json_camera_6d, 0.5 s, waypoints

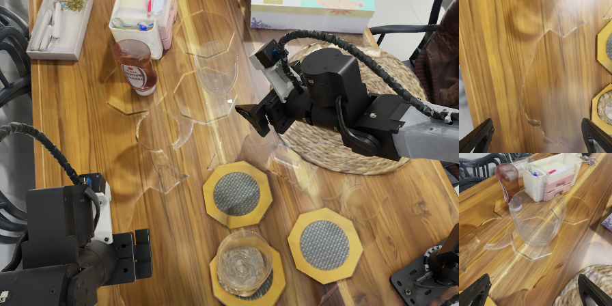R 52 -112 665, -65 -30 69, 64 -70 30, 93. L -178 147 552, -5 7 100, 99 -11 6, 93. Camera 714, 0 -40 -92
{"right": {"position": [0.052, -0.112, 0.665], "rotation": [-0.397, -0.643, -0.655, 0.643, -0.704, 0.301], "gripper": 0.093}, "left": {"position": [-0.178, 0.147, 0.552], "rotation": [-0.112, -0.991, 0.069, 0.993, -0.108, 0.056], "gripper": 0.093}}

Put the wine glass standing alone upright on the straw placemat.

{"right": {"position": [-0.024, -0.159, 0.723], "rotation": [-0.401, -0.647, -0.648, 0.645, -0.702, 0.302], "gripper": 0.093}, "left": {"position": [-0.178, 0.147, 0.551], "rotation": [-0.111, -0.991, 0.069, 0.993, -0.107, 0.058], "gripper": 0.093}}
